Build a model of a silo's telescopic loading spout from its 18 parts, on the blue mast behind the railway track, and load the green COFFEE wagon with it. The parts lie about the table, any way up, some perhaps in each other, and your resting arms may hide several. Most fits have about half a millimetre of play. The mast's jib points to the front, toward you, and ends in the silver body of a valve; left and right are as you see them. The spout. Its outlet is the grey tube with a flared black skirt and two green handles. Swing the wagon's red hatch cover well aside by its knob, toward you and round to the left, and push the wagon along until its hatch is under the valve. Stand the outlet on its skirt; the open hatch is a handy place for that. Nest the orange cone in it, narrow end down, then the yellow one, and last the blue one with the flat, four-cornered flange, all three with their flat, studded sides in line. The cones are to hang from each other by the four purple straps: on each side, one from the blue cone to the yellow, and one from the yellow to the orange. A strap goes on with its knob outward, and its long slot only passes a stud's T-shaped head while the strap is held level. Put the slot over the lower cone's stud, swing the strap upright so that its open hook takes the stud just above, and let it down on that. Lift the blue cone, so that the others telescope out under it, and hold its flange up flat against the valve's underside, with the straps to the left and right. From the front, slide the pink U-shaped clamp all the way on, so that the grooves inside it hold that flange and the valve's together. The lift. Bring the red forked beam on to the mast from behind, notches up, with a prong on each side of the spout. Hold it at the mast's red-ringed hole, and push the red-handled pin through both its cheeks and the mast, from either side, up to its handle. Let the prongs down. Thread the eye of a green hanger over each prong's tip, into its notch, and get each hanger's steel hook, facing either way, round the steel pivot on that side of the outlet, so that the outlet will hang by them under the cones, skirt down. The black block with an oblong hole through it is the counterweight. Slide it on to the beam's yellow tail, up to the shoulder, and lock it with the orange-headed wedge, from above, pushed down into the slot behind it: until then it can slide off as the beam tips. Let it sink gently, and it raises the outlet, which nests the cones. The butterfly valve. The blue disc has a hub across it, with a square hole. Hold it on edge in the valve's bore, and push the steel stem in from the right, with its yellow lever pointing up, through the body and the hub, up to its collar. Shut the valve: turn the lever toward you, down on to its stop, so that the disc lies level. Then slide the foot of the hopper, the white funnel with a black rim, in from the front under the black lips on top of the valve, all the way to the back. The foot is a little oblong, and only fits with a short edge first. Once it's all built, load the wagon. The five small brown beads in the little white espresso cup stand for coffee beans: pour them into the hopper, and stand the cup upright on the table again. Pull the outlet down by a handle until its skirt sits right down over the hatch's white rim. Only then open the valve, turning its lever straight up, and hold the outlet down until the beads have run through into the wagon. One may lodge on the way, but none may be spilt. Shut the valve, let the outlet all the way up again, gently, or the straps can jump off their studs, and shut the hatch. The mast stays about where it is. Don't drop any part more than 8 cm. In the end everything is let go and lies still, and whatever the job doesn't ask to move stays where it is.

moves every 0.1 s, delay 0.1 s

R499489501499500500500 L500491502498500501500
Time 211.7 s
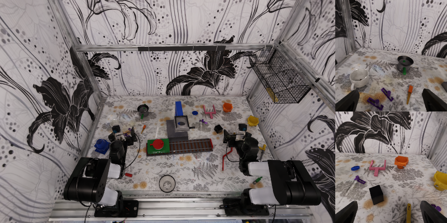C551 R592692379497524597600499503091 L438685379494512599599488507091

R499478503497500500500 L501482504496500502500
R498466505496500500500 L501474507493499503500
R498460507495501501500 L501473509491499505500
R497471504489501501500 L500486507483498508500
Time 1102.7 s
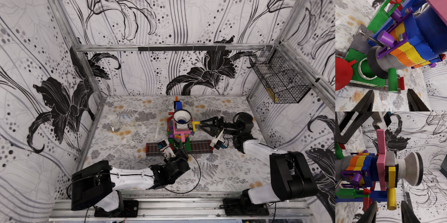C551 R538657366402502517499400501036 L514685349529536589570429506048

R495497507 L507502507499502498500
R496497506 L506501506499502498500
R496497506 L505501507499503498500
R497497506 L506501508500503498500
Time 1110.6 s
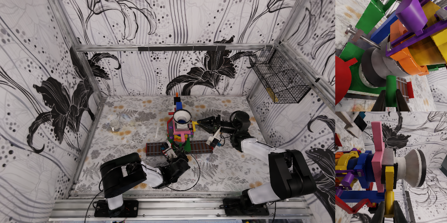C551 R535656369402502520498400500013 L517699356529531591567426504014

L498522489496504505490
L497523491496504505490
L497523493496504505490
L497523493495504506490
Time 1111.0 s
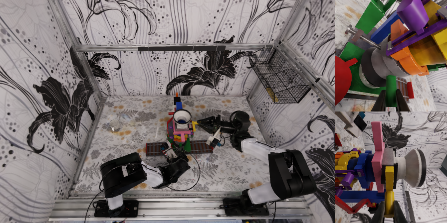C551 R535656369402502520498400500013 L517699356529531591567426504014

L497522491495504506490
L498522490495504506490
L498522491495504506490
L497522491495504506490
L496521492495504506490
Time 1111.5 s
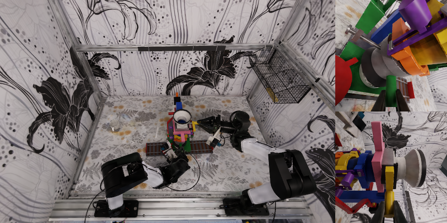C551 R535656369402502520498400500013 L517700356528531591568426504014

L497517493496503504490
L498514495497503504490
L497513495497502504490
L498512496497502504490
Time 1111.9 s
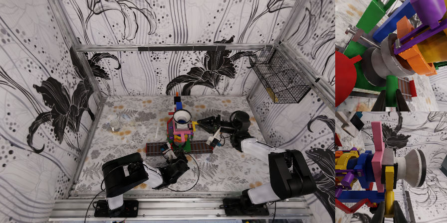C551 R535656369402502520498400500013 L517702355530533590568427504014

L498507499498501503490
L499503500
L500503500
L500502500
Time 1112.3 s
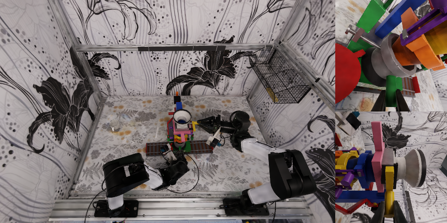C551 R535656369402502520498400500013 L517703354530534589570428504014

L500502500
L500502500
L500502500
L500502500
L500502500
L500502500
L500502500
L500502500
L500503500
L500504500
L500505500
L500505500
L500505500
L500505500
L500505500
L500505500
L500505500
L500505500
L500505500
L500505500
L500505500
L500505500
L500505500
L500505500
L500505500
L500505500
L500505500
R500500500493500500490 L500505500
R500500500485500499490 L500505500
R499500500478500499490 L500505500
R499500500474500498490 L500505500
R499500499472500499490 L500505500
R499501499471500498490 L500505500
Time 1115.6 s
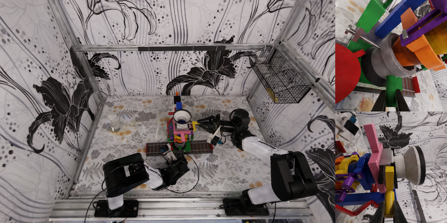C551 R535657369402506519497401517013 L517703354530534589570428504014

R499500499471501499490 L500505500
R499500499470501498490 L500505500
R499500499471501498490 L500505500
R499500499471501498490 L500505500
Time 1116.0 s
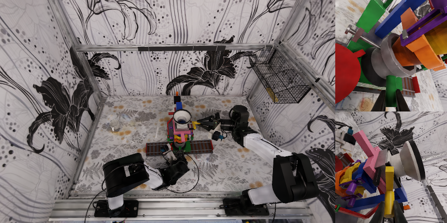C551 R535657369402512516496409542013 L517703354530534589570428504014

R499500499471501498490 L500505500
R499500499471501498490 L500505500
R499500500471501498490 L500505500
R499500500472501499490 L500505500
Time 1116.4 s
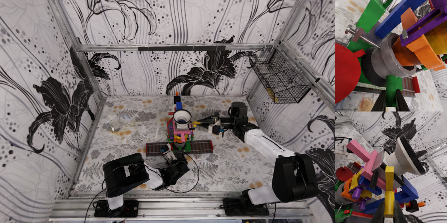C551 R535657368403518513494424564013 L517703354530534589570428504014

R499501500472501499490 L500505500
R499500500472501499490 L500505500
R499500500472500499490 L500505500
R499500500472500499490 L500505500
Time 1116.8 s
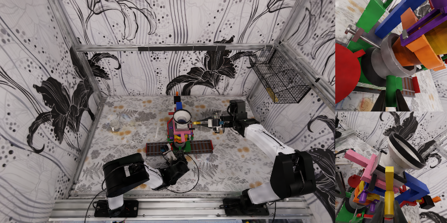C551 R535658368403522508494443582013 L517703354530534589570428504014

R499500500472500499490 L500505500
R499500500473500498490 L500505500
R500500500473501498490 L500505500
R499500500473501499490 L500505500
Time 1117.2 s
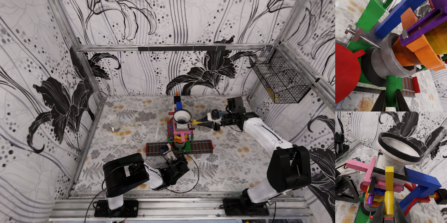C551 R535658368403525502493467594013 L517703354530534589570428504014

R499500500476501499490 L500505500
R499500500478500499490 L500505500
R499500500482500500490 L500505500
R499500500485500500490 L500505500
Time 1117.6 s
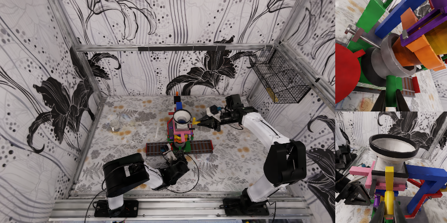C551 R535658367404526497493489599013 L517703354530534589570428504014

R499500501490500500490 L500505500
R499500501493500500490 L500505500
R499500501495500501490 L500505500
R499500501496500501490 L500505500
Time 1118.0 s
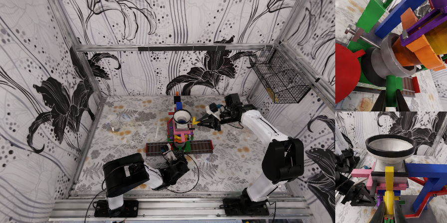C551 R535658367404527495494497600013 L517703354530534589570428504014

R499500501497500501490 L500505500
L500505500
L500505500
L500505500
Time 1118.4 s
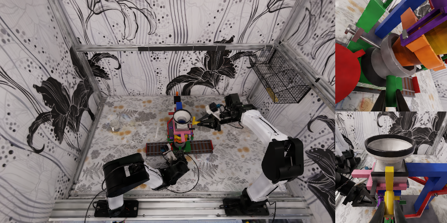C551 R535658367404527494494499600013 L517703354530534589570428504014

L500505500
L500505500
L500505500
L500505500
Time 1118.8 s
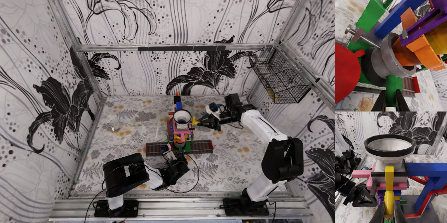C551 R535658367404526494494500600013 L517703354530534589570428504014

L500505500
L500505500
L500505500
L500505500
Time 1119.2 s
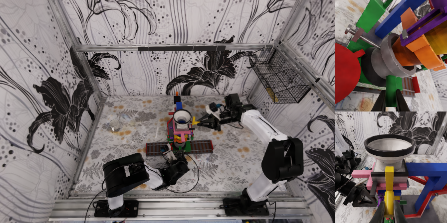C551 R535658367404526494494500600013 L517703354530534589570428504014

L500505500
L500505500
L500505500
L500505500
L500505500
L500505500
L500505500
L500505500
L500505500
L500505500
L500505500
R499499501508499501490 L500505500
R498499501516499501490 L500505500
R498500500523499502490 L500505500
R498500500529500502490 L500505500
R498499501531500501490 L500505500
R498499501531500501490 L499505500
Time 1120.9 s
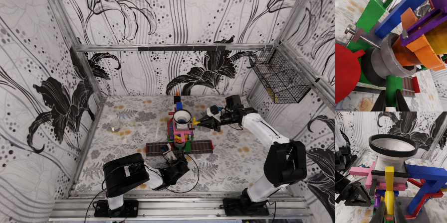C551 R535658367403525498494484599013 L517703354530534589570428504014

R498500501531499501490 L500505500
R498500501532500501490 L499505500
R498499501532500501490 L500505500
R498499500533500500490 L500505500
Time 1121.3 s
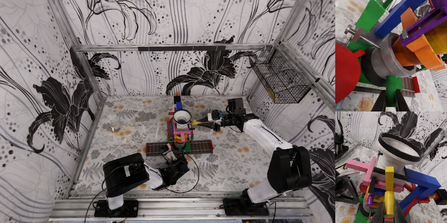C551 R535658368403522504494460591013 L517703354530534589570428504014

R498499501532501500490 L500505500
R498500500532501500490 L499505500
R498500500532501500490 L500505500
R498499500532501500490 L500505500
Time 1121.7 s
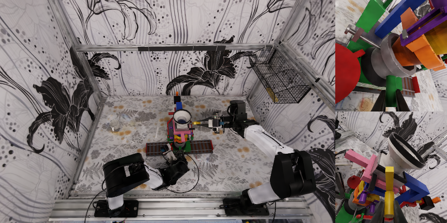C551 R535658368402519509495437578013 L517703354530534589570428504014

R498499500532501500490 L500505500
R498500500532502500490 L499505500
R498499500532502500490 L500505500
R498499499532502500490 L500505500
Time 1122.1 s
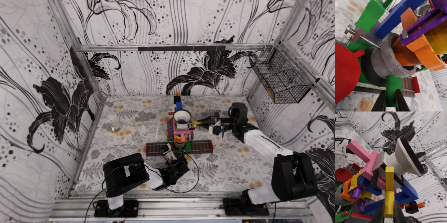C551 R535657368402514513496419558013 L517703354530534589570428504014

R498499499531502500490 L499505500
R498499499531502501490 L500505500
R498499499531502501490 L499505500
R498499499530502501490 L499505500
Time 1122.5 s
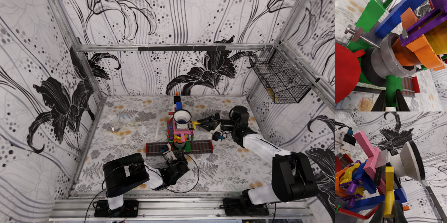C551 R535657369402509516497406534013 L517703354530534589570428504014

R498499499527502501490 L499505500
R498499499523502501490 L499505500
R498500499519502500490 L499505500
R498500499516502500490 L500505500
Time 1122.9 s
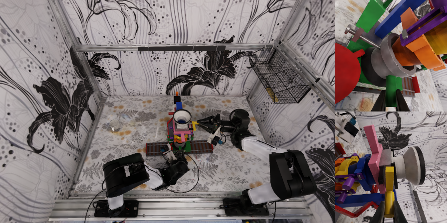C551 R535657369402504518499401513013 L517703354530534589570428504014

R498500499514502500490 L500505500
R498500499513502500490 L499505500
R498500499510503500490 L499505500
R498500499508503500490 L500505500
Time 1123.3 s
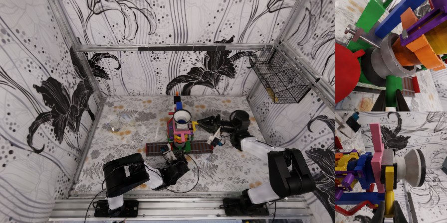C551 R535656369402502518499400503013 L517703354530534589570428504014

R498500499506502500490 L499505500
R498500499505502500490 L499505500
R498500499504502500490 L499505500
R498500499504502500490 L499505500
